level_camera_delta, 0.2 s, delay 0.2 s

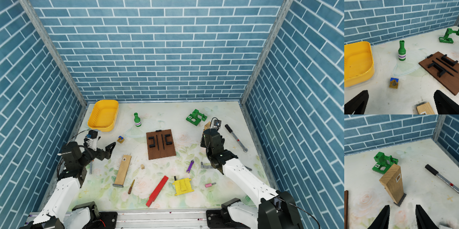R 202 740 477, 16 51 84, 98 5 -21, 37. L -328 735 439, 39 32 86, 91 0 -41, 92. Camera 914, 0 77 64, 100 0 0

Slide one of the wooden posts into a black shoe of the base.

R482501501487537505499 L527456470503539496500
